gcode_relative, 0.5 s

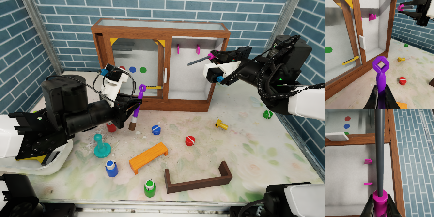R 366 -171 300, 76 65 -1, 3 -2 100, 18. L 250 56 209, 67 -72 -20, -72 -69 7, 12. Camera -118 -12 522, 74 -2 -68, 1 -100 3

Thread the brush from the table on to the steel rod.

T1 G91 G1 X0.0 Y0.0 Z0.0 A0.0 B0.0 C0.0 S3.8
T2 G91 G1 X2.9 Y-60.0 Z10.6 A-4.1 B-6.9 C-2.3 S0.0
